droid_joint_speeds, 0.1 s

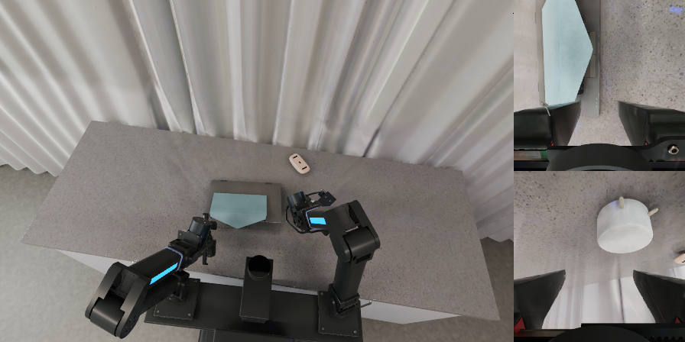R joints 26 107 41 -7 41 65, 330 -214 105, 49 -49 -72, 71 71 0, 83. L joints -20 61 6 0 -1 -109, 206 174 109, 53 -19 -82, -84 -4 -54, 45. Camera -129 14 1128, 52 3 -86, 9 -100 2

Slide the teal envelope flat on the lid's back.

[0.00, 0.00, 0.00, 0.00, 0.00, 0.00, 0.00, 0.06, 0.22, 0.16, 0.08, 0.04, 0.71, 0.56]
